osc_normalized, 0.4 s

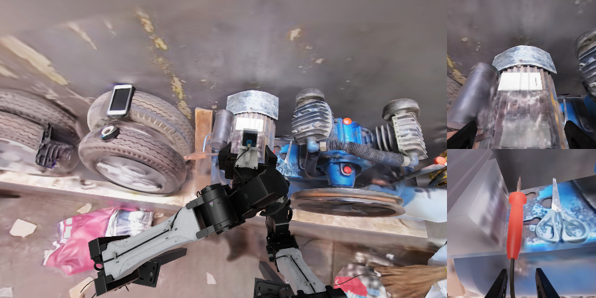R 359 -193 822, 89 10 -44, 1 -98 -21, 32. L 393 -98 1066, 91 2 -42, 2 -100 -2, 95. Camera 178 -101 1580, 37 12 -92, 15 -99 -7

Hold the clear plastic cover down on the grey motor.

[0.094, -0.003, 0.006, -0.001, 0.003, 0.006, 0.33, -0.001, -0.005, -0.126, 0.007, 0.004, 0.000, -1.00]
